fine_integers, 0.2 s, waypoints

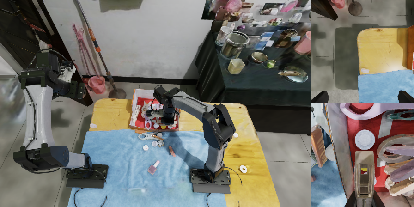R 265 -86 82, 0 1 -100, 100 -7 0, 19. L 275 351 312, 45 -2 -89, -2 -100 1, 92. Camera -174 -13 923, 55 0 -83, 3 -100 3
26545,-8586,8237,-22978,-21383,-77,1873,27525,35079,31194,30396,-300,7319,9200

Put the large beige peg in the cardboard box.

26914,-8775,6091,-22815,-21600,184,540,27516,35067,31211,30389,-305,7325,9200
